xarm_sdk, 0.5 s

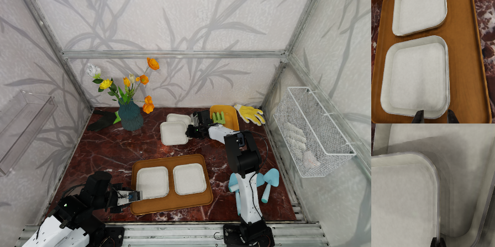R 503 -64 42, 43 57 -70, 22 -82 -53, 3. L 129 157 119, 35 -62 -70, -93 -11 -36, 22. Camera -123 -43 864, 65 -1 -76, -1 -100 0
right.set_servo_cartesian([503.4, -63.9, 41.6, -143.0, -28.3, -4.8])
right.set_gripper_position(26)
left.set_servo_cartesian([128.7, 156.7, 119.1, -152.7, -37.6, -100.8])
left.set_gripper_position(203)

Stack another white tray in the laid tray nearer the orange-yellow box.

right.set_servo_cartesian([500.7, -66.6, 75.4, -142.7, -28.4, -5.3])
right.set_gripper_position(0)
left.set_servo_cartesian([164.6, 170.4, 123.4, -152.1, -35.0, -101.1])
left.set_gripper_position(207)
